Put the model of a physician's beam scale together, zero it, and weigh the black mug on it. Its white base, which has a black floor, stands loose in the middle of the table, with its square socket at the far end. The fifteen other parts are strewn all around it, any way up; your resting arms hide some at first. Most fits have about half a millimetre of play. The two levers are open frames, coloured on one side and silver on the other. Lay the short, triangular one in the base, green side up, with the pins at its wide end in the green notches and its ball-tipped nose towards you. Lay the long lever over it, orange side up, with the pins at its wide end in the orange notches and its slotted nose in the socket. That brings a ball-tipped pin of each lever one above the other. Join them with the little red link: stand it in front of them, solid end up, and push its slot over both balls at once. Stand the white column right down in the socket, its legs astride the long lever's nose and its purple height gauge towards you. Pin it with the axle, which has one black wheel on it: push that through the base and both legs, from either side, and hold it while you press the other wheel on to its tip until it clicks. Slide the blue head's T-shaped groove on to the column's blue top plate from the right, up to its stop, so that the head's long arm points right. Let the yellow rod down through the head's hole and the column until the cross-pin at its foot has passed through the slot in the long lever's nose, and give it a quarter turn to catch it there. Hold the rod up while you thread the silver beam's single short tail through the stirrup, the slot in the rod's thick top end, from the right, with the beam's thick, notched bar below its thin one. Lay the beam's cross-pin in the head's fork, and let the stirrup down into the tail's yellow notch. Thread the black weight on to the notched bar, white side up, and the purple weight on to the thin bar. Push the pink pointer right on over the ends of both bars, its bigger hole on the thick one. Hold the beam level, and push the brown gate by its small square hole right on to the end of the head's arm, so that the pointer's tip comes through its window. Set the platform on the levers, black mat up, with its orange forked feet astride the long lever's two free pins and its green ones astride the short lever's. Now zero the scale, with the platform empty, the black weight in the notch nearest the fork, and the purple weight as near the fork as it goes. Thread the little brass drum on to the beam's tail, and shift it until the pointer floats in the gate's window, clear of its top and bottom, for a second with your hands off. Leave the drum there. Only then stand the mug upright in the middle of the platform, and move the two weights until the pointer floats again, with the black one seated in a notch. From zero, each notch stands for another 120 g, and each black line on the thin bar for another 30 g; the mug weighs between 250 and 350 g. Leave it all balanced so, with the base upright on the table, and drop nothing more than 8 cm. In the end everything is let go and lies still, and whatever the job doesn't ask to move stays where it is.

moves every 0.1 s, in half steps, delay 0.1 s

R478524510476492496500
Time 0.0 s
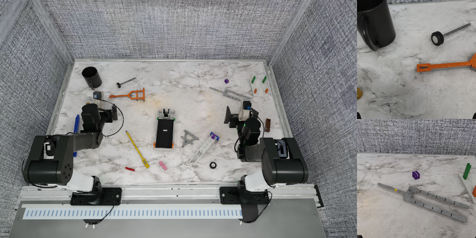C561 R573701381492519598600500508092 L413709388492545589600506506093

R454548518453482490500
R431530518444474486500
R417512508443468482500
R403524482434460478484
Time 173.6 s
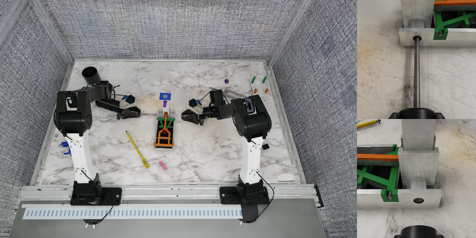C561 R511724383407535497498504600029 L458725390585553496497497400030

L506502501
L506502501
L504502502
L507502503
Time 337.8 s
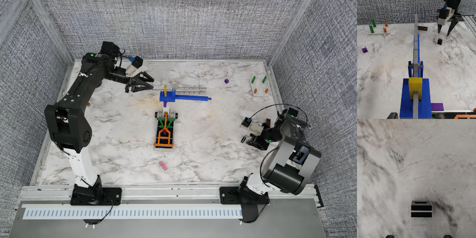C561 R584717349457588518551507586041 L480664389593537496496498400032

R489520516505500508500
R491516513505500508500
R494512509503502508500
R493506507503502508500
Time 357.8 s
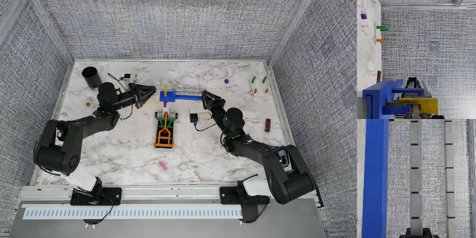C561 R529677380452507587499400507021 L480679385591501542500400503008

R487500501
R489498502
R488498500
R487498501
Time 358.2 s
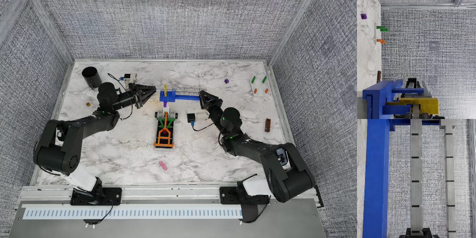C561 R526677380451507587499400507021 L480679385591501542500400503008

R487500501
R487500501
R489498502
R489498502
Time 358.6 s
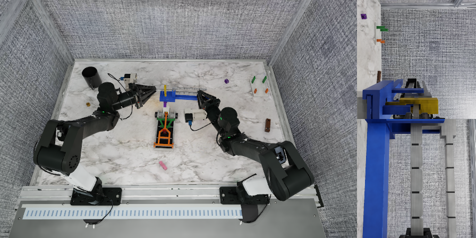C561 R524677380451507587499400508021 L480679385591501542500400503008

R488498500
R487500501
R488498500
R487498501
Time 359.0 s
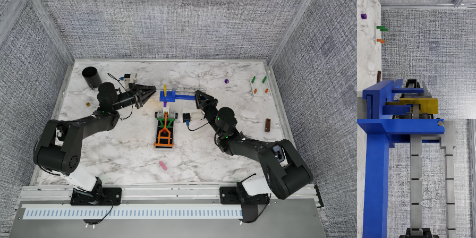C561 R521677380451507587498400508021 L480679385591501542500400503008

R487498501
R487498501
R487498501
R488500500
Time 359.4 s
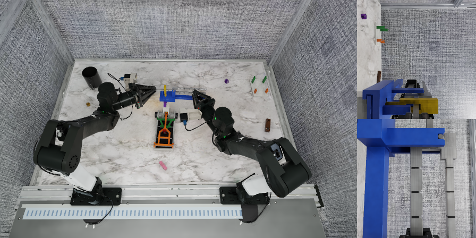C561 R519677380451507587498400508021 L481679385591501542500400503008

R489500502
R489500502
R487498501
R487498501
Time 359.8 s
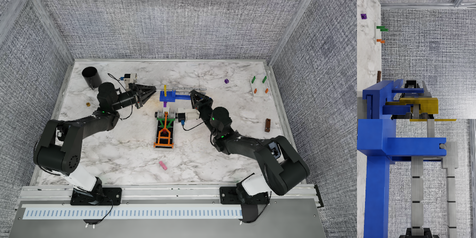C561 R517677381452507587498400508021 L481679385591501542500400503008

R487498501
R487500501
R488498500
R487500501
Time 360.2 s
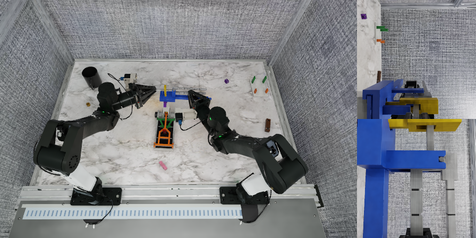C561 R514677381451507587498400507021 L481679385591501542500400503008

R487500501500498500490
R489498502
R488498500
R484500501
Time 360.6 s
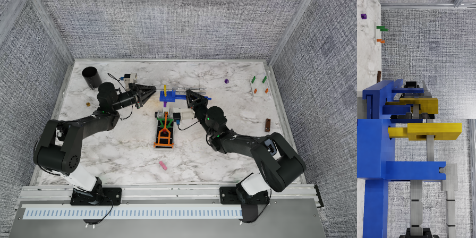C561 R512677381451507587498400507021 L481679385591501542500400503008

R484498501
R484498501
R487500501
R487500501
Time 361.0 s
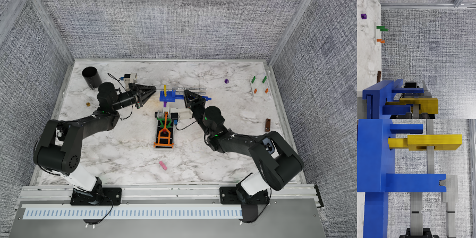C561 R510677381451507587498400507021 L481679385591501542500400503008

R487500501
R486500500
R487500501
R488500500
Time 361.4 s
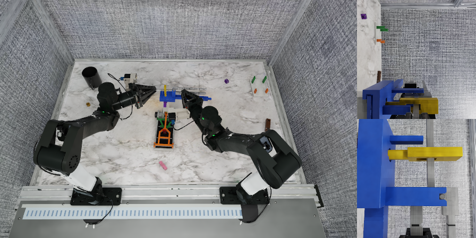C561 R507677381450507587498400507021 L481679385591501542500400503008

R491500501
R494500499
R496500500
hold
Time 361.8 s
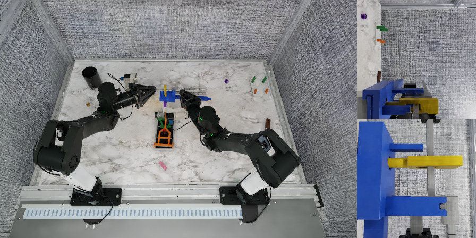C561 R506677381451507587498400507021 L481679385591501542500400503008

R496502500
R496502500
R496502500
R496500500
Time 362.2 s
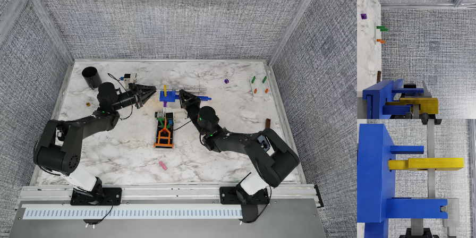C561 R505677381451507587498400507021 L481679385591501542500400503008

R496500500
hold
hold
hold
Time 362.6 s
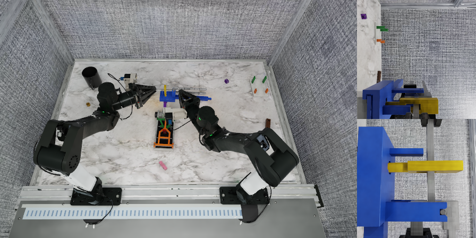C561 R505677381451507587498400507021 L481679385591501542500400503008

hold
hold
hold
R497502499
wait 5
R500500500500498500514
R500500500500498500509
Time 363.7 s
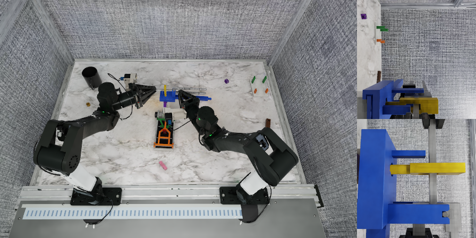C561 R504677381451507587498400507021 L481679385591501542500400503008

R500500500500498500508
hold
R499506498
R499506498
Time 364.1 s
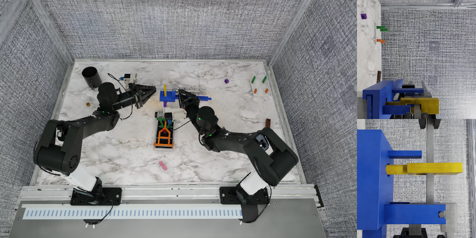C561 R504677381450506587499400507030 L481679385591501542500400503008

R500506500
R500506500
R499504498
R499504498
R499504498
R500504500
R500504500
R500504500
R500504500
R500504500
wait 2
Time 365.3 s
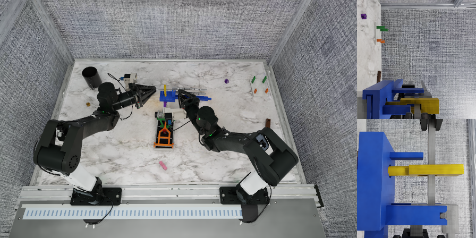C561 R504677381450507586498400507030 L481679385591501542500400503008

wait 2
R510502489
R518504479499502498500
R531506459498502501500
R543500441498504504500
R564500444492510517500
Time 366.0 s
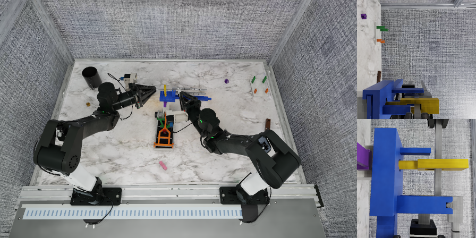C561 R507679378450509586497400508030 L481679385591501542500400503008

R581502455487520528500
R613522472477532541500
R635544480469542551500
R652556492464548554500
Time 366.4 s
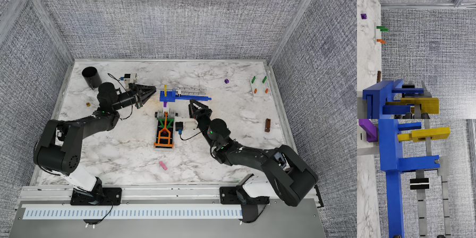C561 R518679370456508589509401514030 L481679385591501542500400503008

R653558497462550555500
R654550510461550554500
R654548522460550552500
R656542528458552553500
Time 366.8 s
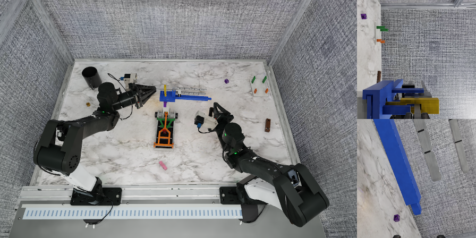C561 R543685372479515597538410523030 L481679385591501542500400503008

R650534529457552559500
R615512549460550567500
R587498568461550575500
R545504592460550578504
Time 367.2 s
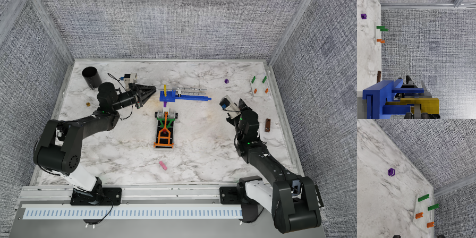C561 R569685381504531595567429520030 L481679385591501542500400503008

R523514602459550581500
R508530604460558578506
R507540603462568574500
R505556597466576569505
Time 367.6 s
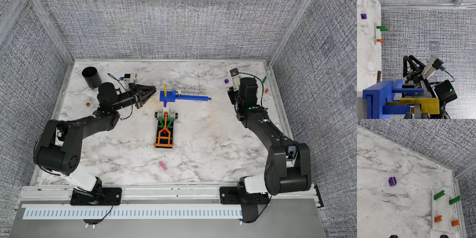C561 R572682402509549586592462512036 L481679385591501542500400503008

R501568590467582564500
R498584578470588557500
R497594569473592551500
R497610554478594540500
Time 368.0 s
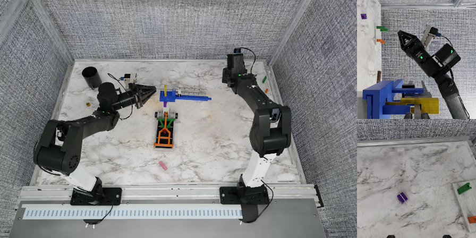C561 R571690424520565573598492480040 L481679385591501542500400503008

R498622544481594534500
R497618525486582523500
R499608510490570514500
R507568486492548505500
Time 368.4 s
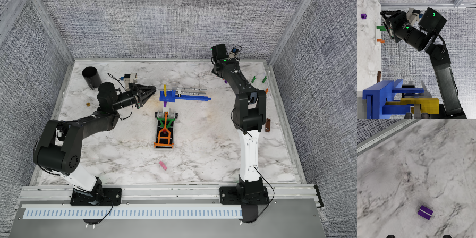C561 R567707438532575558583508445040 L481679385591501542500400503008

R513530480494532499500
R516506477495520496500
R515498486498514494500
R512502490498510494500
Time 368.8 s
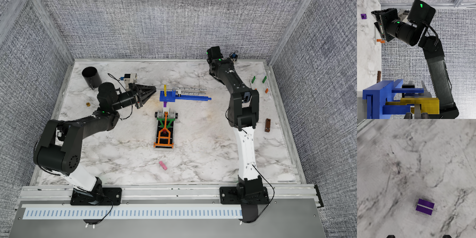C561 R567713437537577552574509434040 L481679385591501542500400503008

R513510487496508493500
R511510491496506493500
R506508494497502495500
R502508496
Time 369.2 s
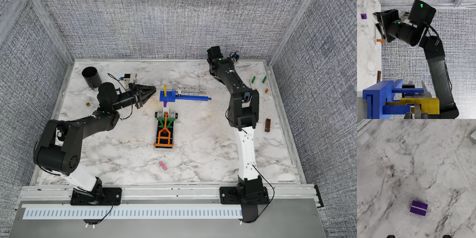C561 R569713436540577550572507431040 L481679385591501542500400503008

hold
hold
hold
R504518507506508494500
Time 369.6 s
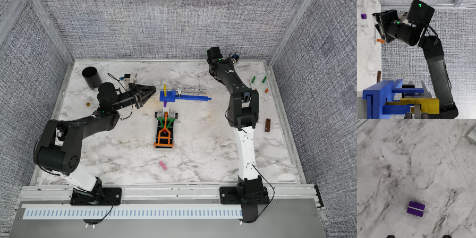C561 R569713436541577549572506431040 L481679385591501542500400503008

R509532513512516490500
R513544516513520487500
R513550516513520487500
R512532511511514491500
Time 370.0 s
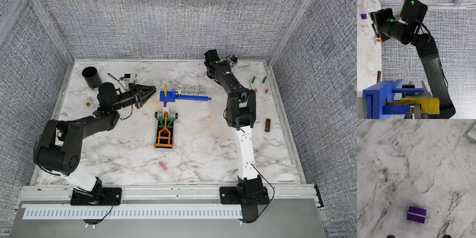C561 R570718436548573549568505427040 L481679385591501542500400503008

R511514514512512492500
R509502518515512493500
R507502515511510495500
R503502512508506497500
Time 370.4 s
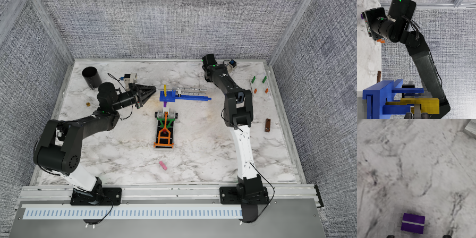C561 R571723437554569548564504423040 L481679385591501542500400503008

R501496509506504498500
R501488509507502500500
R499488510507502500500
R505494511506502498500
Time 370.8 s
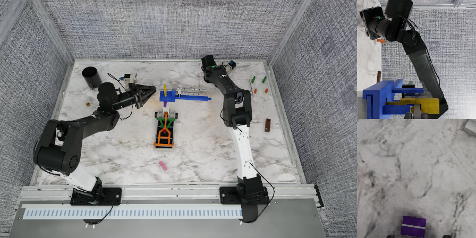C561 R571724437555568548563504422040 L481679385591501542500400503008

R508498512506504498500
R510502512
R512510511
R514514510502504499500
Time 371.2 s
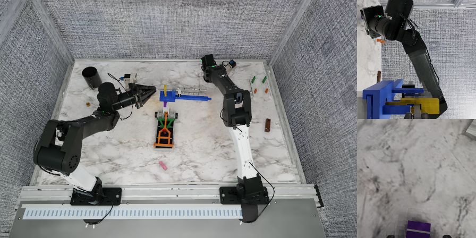C561 R571724439556567549562505422040 L481679385591501542500400503008

R514516510
R512510507
R511506502
R511500502
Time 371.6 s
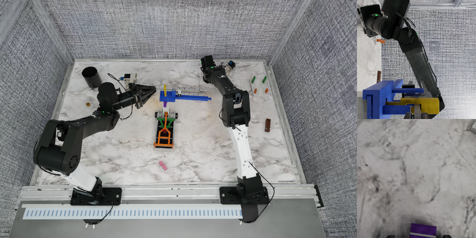C561 R571726440556566549562505422040 L481679385591501542500400503008

R511500502
R511500502
R511500502
R511500502
R508500502
hold
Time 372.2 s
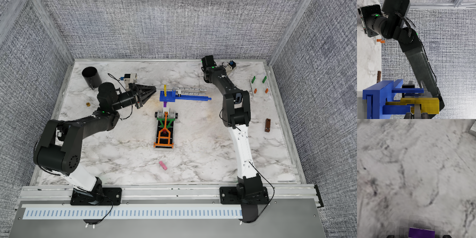C561 R572726440557566549561506421040 L481679385591501542500400503008

hold
hold
hold
R498500501500500500460
R498500501500500500460
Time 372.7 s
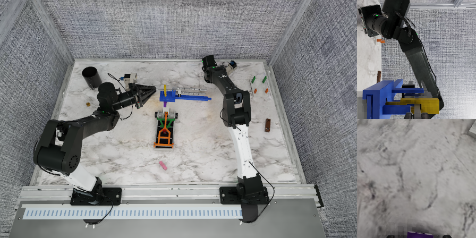C561 R573726440557566549561506421030 L481679385591501542500400503008

R497500499499500498481
R498502497499500498481
R498500497497500499481
hold
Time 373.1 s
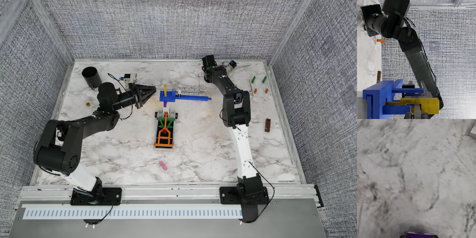C561 R573726441557566549561506421020 L481679385591501542500400503008

hold
hold
hold
hold
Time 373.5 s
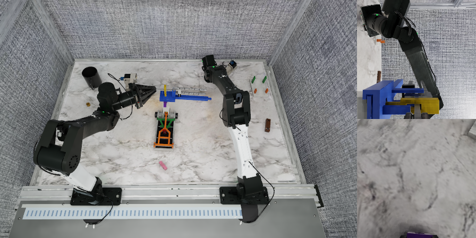C561 R573726440557566548561505421020 L481679385591501542500400503008

hold
hold
hold
R500484496494482502490
R498466489485466503490
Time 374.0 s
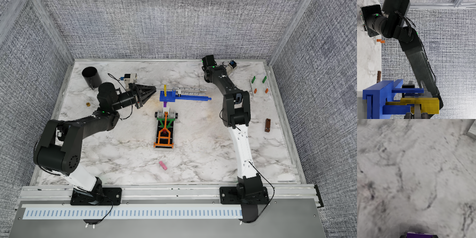C561 R573726440558566548561505421020 L481679385591501542500400503008

R489458479469444508490
R482448476457432514490
R474440474454420518490
R466432465454412520490
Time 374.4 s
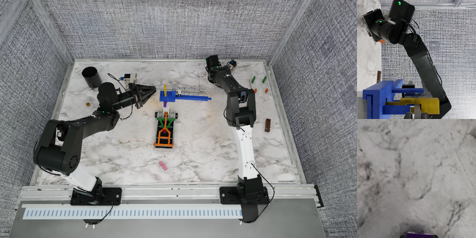C561 R573724437546575547576494435020 L481679385591501542500400503008

R456428450456404524490
R449426443460400526490
R443424434465396527490
R442422428471394528490
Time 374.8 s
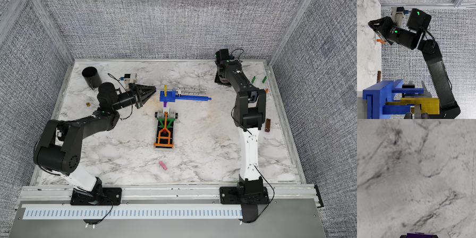C561 R570717431520589542596492472020 L481679385591501542500400503008

R436418420479392530490
R433412415486390533490
R429402408495390537490
R428394406503390541490
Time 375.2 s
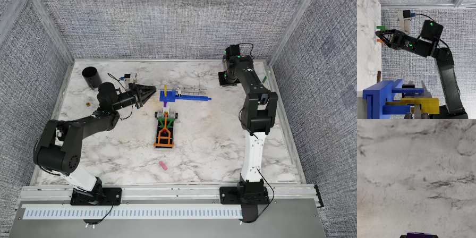C561 R564708421492594532598502518020 L481679385591501542500400503008

R426388400512392545490
R424382397520392546490
R423378392529396548490
R422370391535398551490
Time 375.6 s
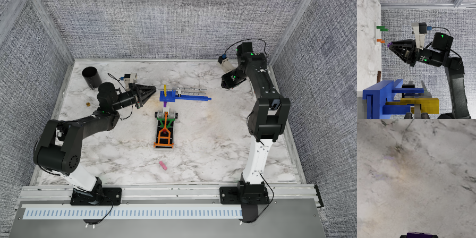C561 R557695409463590523578516560020 L481679385591501542500400503008

R427366390543404551490
R433364389548412552490
R436384396542422547490
R438402404536432541490
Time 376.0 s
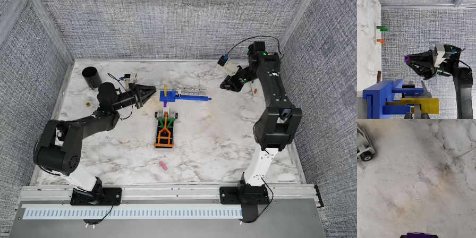C561 R551679396440578517544514589020 L481679385591501542500400503008

R436432422526440533490
R438452433517446527490
R438462445511452521490
R437466455509454521490
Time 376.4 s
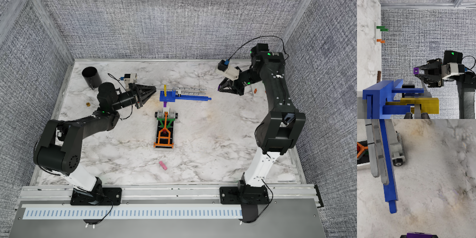C561 R546672387430571507518507598020 L481679385591501542500400503008

R448474467505466518490
R464482471500478519490
R477480475499488517490
R479476478499492517490
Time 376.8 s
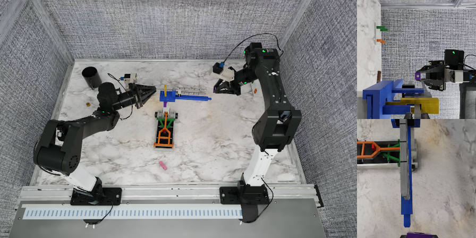C561 R541672384429571499504505600020 L481679385591501542500400503008

R479476482499494517490
R479476482499494517490
R481478486499494517490
R485480488500496514490
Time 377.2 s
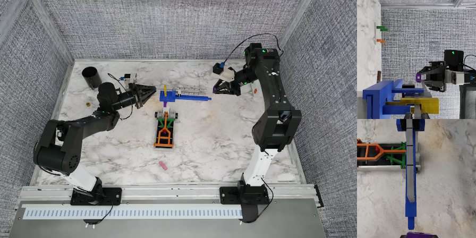C561 R540671383428569498502506600020 L481679385591501542500400503008

R489486490499498510490
R494490494
R498494497
R499496498
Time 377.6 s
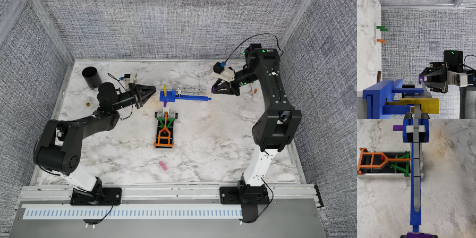C561 R539669382424565496500506600020 L481679385591501542500400503008

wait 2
R493498500503500501490
R488500500501498502490
R487500501
R486500504
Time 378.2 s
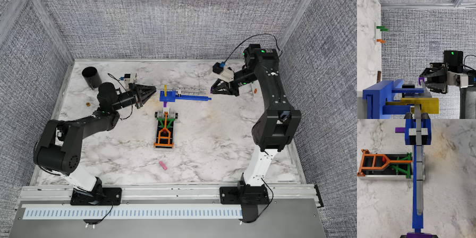C561 R538669381424564495499507600020 L481679385591501542500400503008

R485502507502500503490
R488502508
R493502507
R495500508
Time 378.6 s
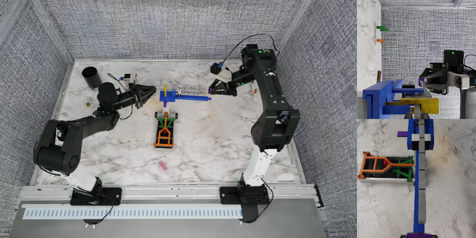C561 R536669381423563494497506600020 L481679385591501542500400503008

R497500507
R496500505
R496500505
R496498505
